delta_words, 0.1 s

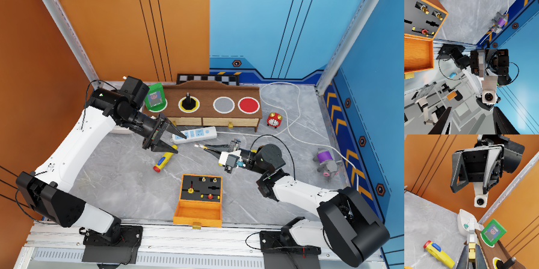R 7 642 359, -95 -13 27, 29 -60 75, 7. L -79 594 348, 82 54 -21, 54 -59 60, 47. Camera 905, -1 84 54, 100 2 0

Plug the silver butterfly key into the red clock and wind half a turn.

R right 6 up 31 near 4 tipaway 6 cw 1 tipleft 5 close 7 L right 5 up 11 away 13 tipnear 4 cw 1 tipright 12 close 1
